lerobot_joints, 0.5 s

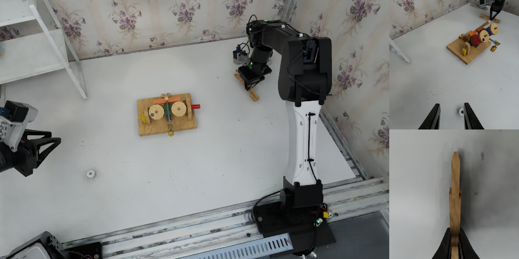R joints -6 135 111 -63 -3 -23, 461 -340 19, 5 5 -100, 29 -96 -4, 9. L joints 21 55 47 -49 51 50, 245 258 206, 60 -60 -53, -71 -70 0, 30. Camera -115 -8 712, 52 -12 -84, -21 -98 0
{"right_j1.pos": -5.6, "right_j2.pos": 135.3, "right_j3.pos": 110.7, "right_j4.pos": -63.4, "right_j5.pos": -3.3, "right_j6.pos": -23.0, "right_grip.pos": 10, "left_j1.pos": 21.2, "left_j2.pos": 54.8, "left_j3.pos": 46.5, "left_j4.pos": -49.3, "left_j5.pos": 50.6, "left_j6.pos": 49.8, "left_grip.pos": 32}

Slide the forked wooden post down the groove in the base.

{"right_j1.pos": -4.6, "right_j2.pos": 127.9, "right_j3.pos": 110.6, "right_j4.pos": -65.1, "right_j5.pos": -13.6, "right_j6.pos": -27.9, "right_grip.pos": 0, "left_j1.pos": 21.2, "left_j2.pos": 54.8, "left_j3.pos": 46.5, "left_j4.pos": -49.3, "left_j5.pos": 50.6, "left_j6.pos": 49.8, "left_grip.pos": 32}
